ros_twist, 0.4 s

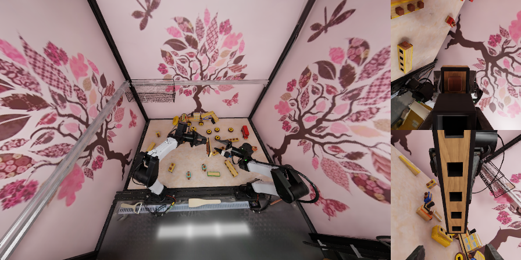R 269 -95 210, 43 90 3, 50 -27 82, 57. L 300 0 225, 0 -95 -32, 49 -28 82, 31. Camera -140 80 871, 64 -3 -77, -4 -100 0

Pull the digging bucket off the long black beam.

right_twist: {linear: {x: 0.029, y: 0.091, z: 0.014}, angular: {x: 0.00, y: -0.01, z: -0.04}}
right_gripper: {position: 0.057}
left_twist: {linear: {x: -0.001, y: 0.000, z: -0.004}, angular: {x: 0.00, y: 0.00, z: 0.00}}
left_gripper: {position: 0.000}
